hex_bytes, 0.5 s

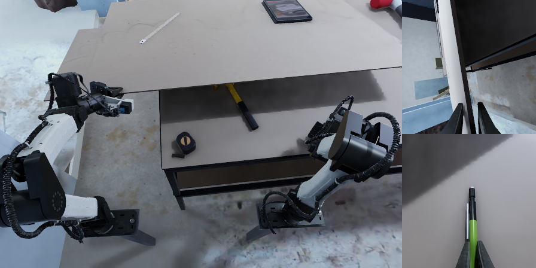R 475 820 453, 48 60 64, 80 -2 -60, 9. L -283 656 513, 47 49 73, -11 86 -50, 17. Camera 844, -1 88 47, 100 1 0

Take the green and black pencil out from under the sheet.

75B7F986A7FC800800FFF7FA8007FD7FC7FB808FFF
